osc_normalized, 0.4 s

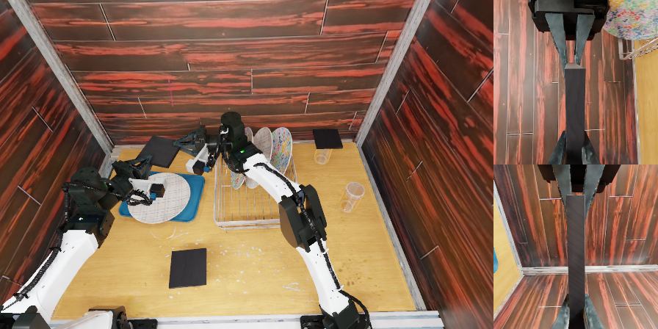R 450 143 325, -1 100 0, 2 0 100, 12. L 390 218 327, 87 -48 -7, -7 3 -100, 12. Camera -110 -69 898, 64 0 -77, -2 -100 -2

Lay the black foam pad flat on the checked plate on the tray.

[0.000, 0.000, -0.001, -0.001, 0.001, -0.001, 1.00, 0.000, 0.000, -0.005, 0.004, 0.001, 0.003, 1.00]
